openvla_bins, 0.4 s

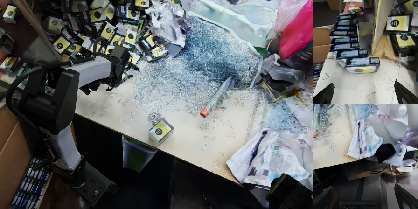R 295 195 460, 25 3 97, 82 53 -23, 92. L -284 -111 844, -78 -9 62, 41 -82 40, 91. Camera 800, 0 -41 -91

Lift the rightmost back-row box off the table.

128 128 128 128 128 128 255 106 127 144 128 123 116 255
